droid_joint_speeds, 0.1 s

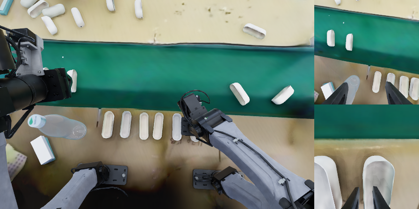R joints 32 79 44 -49 6 31, 199 -121 36, 12 -4 -99, 0 -100 4, 22. L joints 11 71 95 -82 0 1, 260 283 311, 52 11 -85, 18 -98 -2, 59. Camera 103 16 702, 27 1 -96, 5 -100 0

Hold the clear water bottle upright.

[0.10, -0.21, 0.35, -0.38, -0.04, 0.00, 0.76, 0.15, -0.52, -0.15, -0.28, -0.10, -0.48, 0.35]
